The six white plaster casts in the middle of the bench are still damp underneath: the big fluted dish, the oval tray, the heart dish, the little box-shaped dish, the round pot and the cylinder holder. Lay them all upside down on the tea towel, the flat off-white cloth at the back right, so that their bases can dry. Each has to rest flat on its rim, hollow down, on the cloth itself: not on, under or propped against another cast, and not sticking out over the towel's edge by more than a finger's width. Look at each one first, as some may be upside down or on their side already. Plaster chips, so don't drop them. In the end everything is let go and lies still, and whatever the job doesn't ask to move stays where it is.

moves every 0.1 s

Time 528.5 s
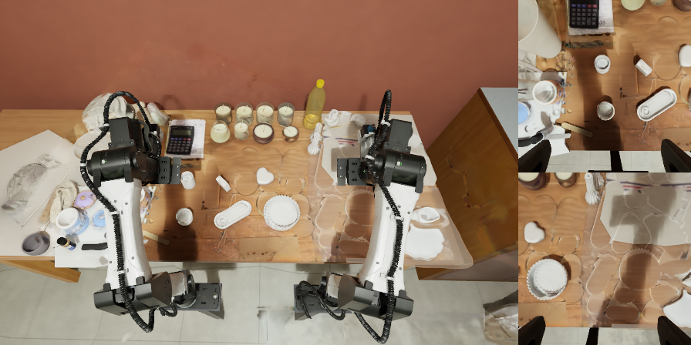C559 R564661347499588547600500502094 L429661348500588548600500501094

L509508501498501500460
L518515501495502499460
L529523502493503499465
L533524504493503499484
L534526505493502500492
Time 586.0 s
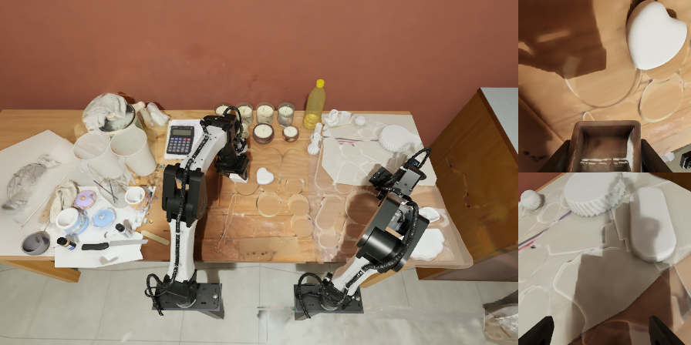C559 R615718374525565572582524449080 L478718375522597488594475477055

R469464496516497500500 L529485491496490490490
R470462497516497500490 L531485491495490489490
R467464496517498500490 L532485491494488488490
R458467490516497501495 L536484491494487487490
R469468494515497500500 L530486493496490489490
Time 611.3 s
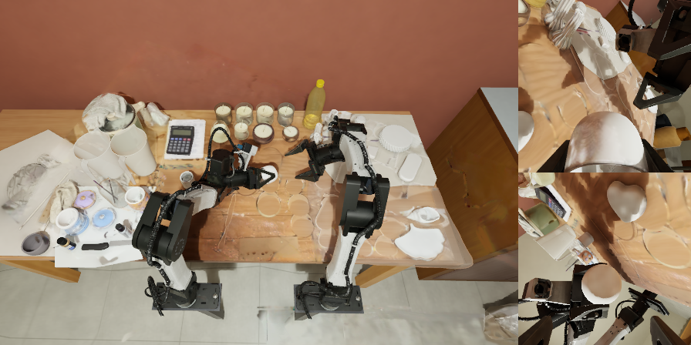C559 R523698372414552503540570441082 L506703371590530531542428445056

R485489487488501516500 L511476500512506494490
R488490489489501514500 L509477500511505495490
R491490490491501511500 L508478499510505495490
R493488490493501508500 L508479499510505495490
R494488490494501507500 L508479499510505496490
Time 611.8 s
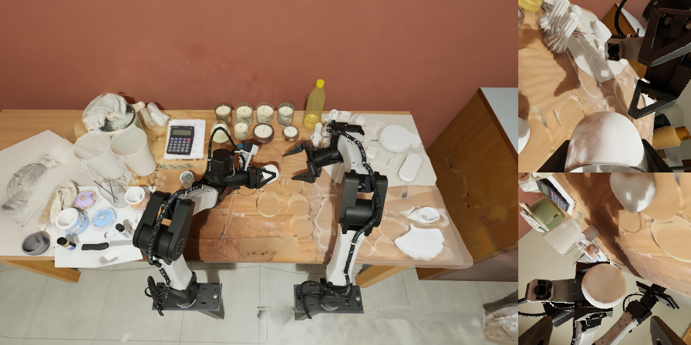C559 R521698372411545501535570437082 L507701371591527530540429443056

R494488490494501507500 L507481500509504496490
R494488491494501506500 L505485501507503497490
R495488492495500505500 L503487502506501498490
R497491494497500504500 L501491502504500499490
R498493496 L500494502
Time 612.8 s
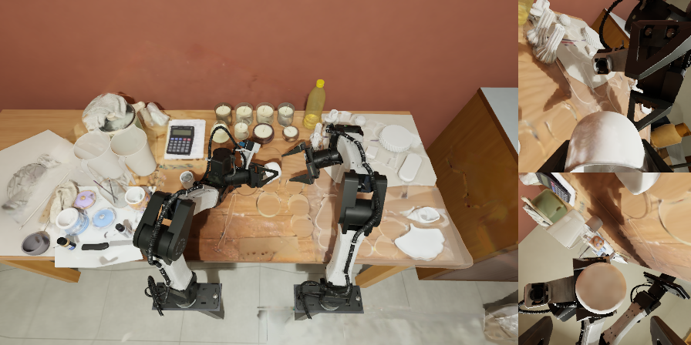C559 R519696369408539499530567433082 L509697371593522529536431437056

hold
hold
R492502500
R484505500
R484505500
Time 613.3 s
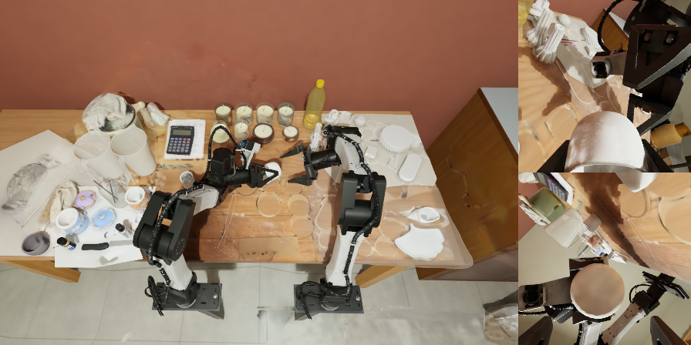C559 R516697368408540497531567433082 L509697371593522529536431437056

R483505503
R485505507502502499500
R485505507502503499500
R487504507502502500500
R490503507502502500500
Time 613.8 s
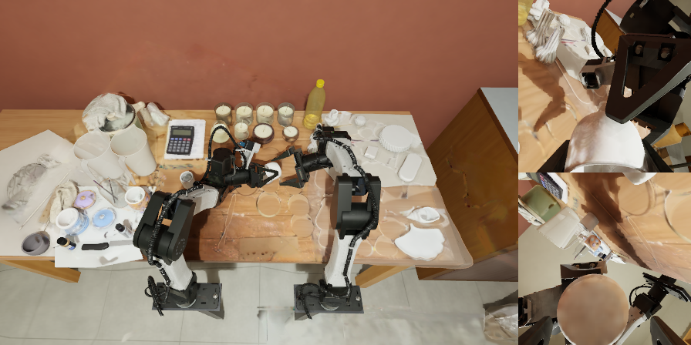C559 R510699367409540496532566432082 L509697371593522529536431437056

R492503508503502500500
R491503507503502500500
R491502506503502500500
R491501507503502500500
R492500507503502500500
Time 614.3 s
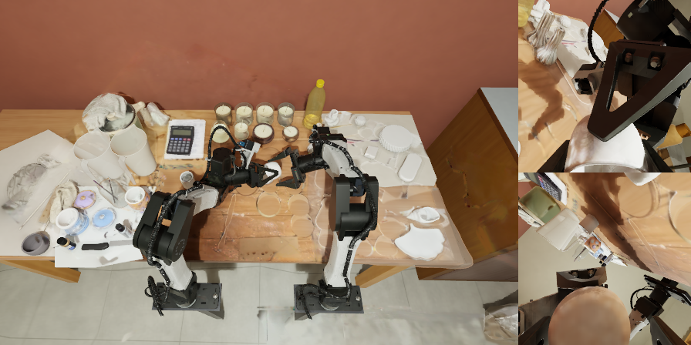C559 R508701367409541497532566432082 L509697371593522529536432437056

R494500507503502500500
R497499506503502500500
R498499506503501500500
R499498506503501500500
R499498506503501500500
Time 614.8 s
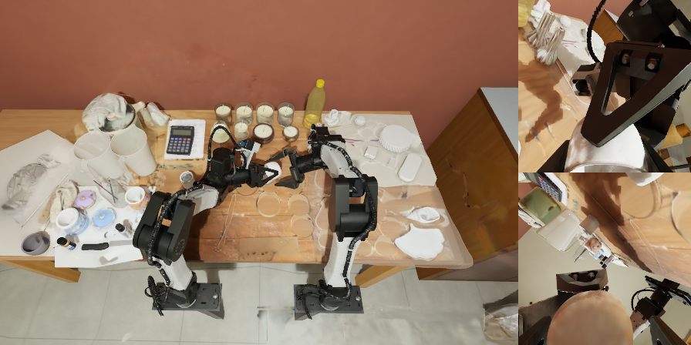C559 R507701367409541497531566432082 L509697371593522529536432437056

R499498506503501500500
R499498505
R499499504
R499499502
hold
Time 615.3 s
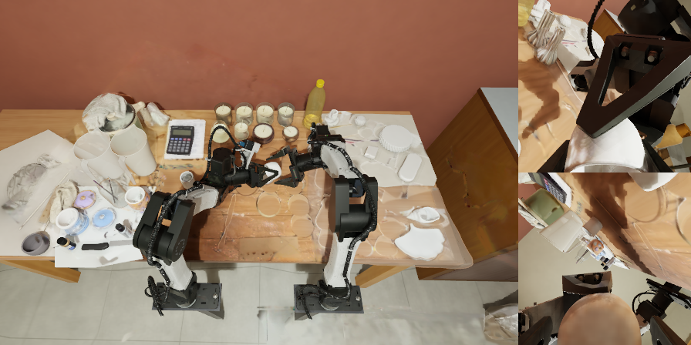C559 R506701369409541499531568433082 L509697371593522529536432437056

hold
hold
hold
R500501499500500500460
R500501499500500500460
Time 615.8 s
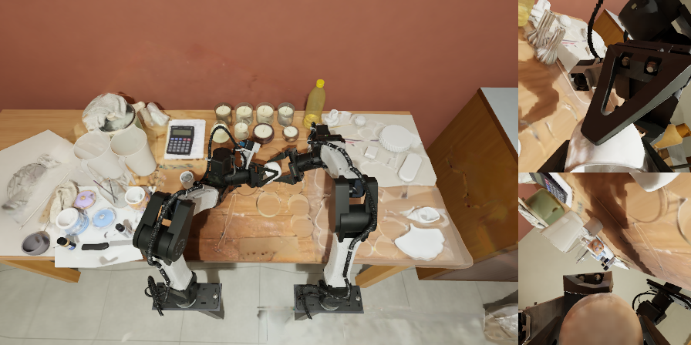C559 R506701369409541499531568433060 L509697371593522529536432437056

R500501499500500500478
R500500500500500500485
R500500500500500500485
R500500499499500500485
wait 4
L500500500500501500527
L500500500500501500527
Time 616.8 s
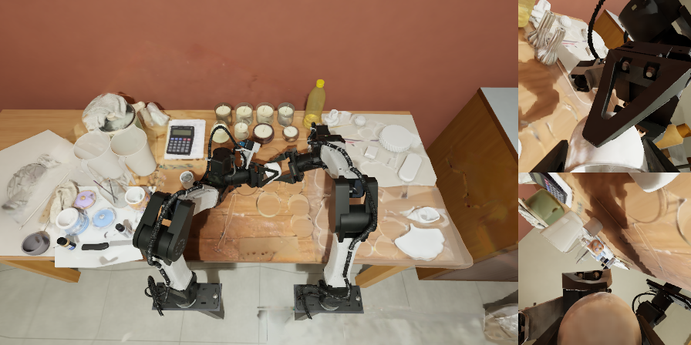C559 R506701369409541499531568433057 L509697371593522530536432436073

L500500500500501500518
L500502499
L500502498
L499502498
R509501502501500498490 L489501496499500501500
R518502504502500497490 L478500494499499502500
R527504508507499490490 L466501492498494508500
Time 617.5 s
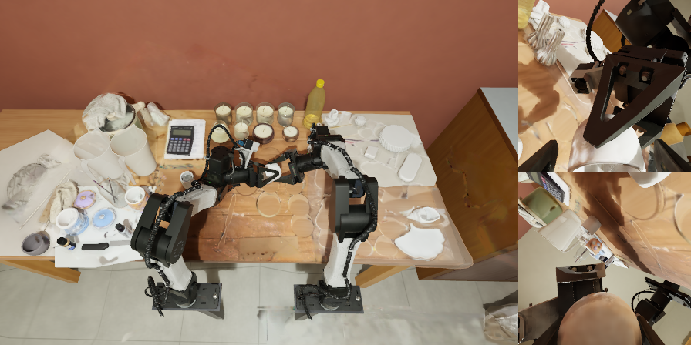C559 R507700368409541498532567433057 L507695371593522530537433436082

R535507513511499484490 L456506492497490514500
R541512516513499480490 L452515489494487518500
R543516516513498478490 L450525491492486521500
R538516513510498481490 L456531493491487519500
R539517515510498482490 L455534494490487519500
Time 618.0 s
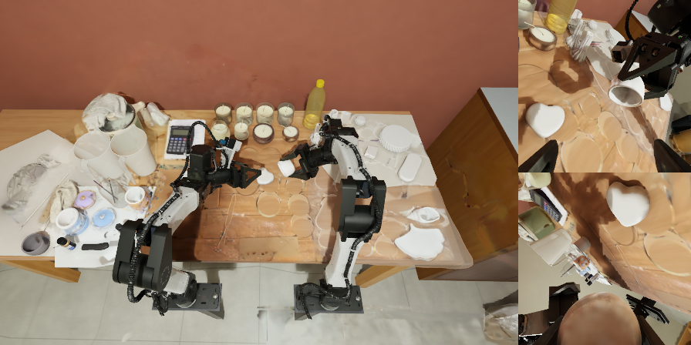C559 R519701372419558505545569443057 L491692369583537541555442441082

R541519517509498482490 L453531495491487518500
R543519519509498481490 L450526495493487518500
R546521522509498481490 L448522496494487517500
R548524523508498481490 L448521496495488517500
R549525524508498481490 L447520497495488517500
